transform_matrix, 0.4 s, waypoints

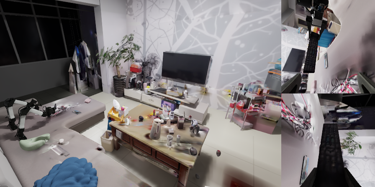R 516 -119 208, 69 71 -10, 11 3 99, 45. L 392 103 194, 37 -91 -21, -42 5 -91, 92. Camera -233 -2478 1366, 73 55 -40, 60 -80 0
right matrix: -0.711 0.114 0.694 0.516 0.700 0.027 0.713 -0.119 0.063 0.993 -0.099 0.208; gripper: 0.045
left matrix: -0.832 -0.417 0.365 0.392 -0.421 0.047 -0.906 0.103 0.361 -0.908 -0.214 0.194; gripper: 0.092

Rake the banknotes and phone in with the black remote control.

right matrix: -0.485 0.170 0.858 0.576 0.873 0.046 0.485 -0.152 0.043 0.984 -0.171 0.186; gripper: 0.000
left matrix: -0.689 -0.624 0.370 0.388 -0.502 0.041 -0.864 0.112 0.524 -0.781 -0.341 0.190; gripper: 0.094
